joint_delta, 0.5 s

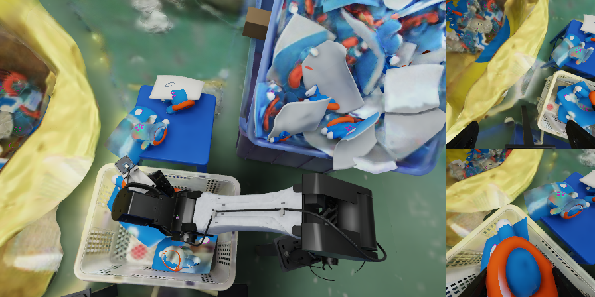R joints 69 111 67 -9 25 32, 238 80 640, 60 36 -72, 48 -88 -4, 66. L joints 14 77 97 -84 6 10, 274 380 877, 44 0 -90, 3 -100 1, 95. Camera 53 -8 1300, 34 -19 -92, -24 -96 11

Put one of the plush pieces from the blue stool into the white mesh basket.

R504518491515498499460
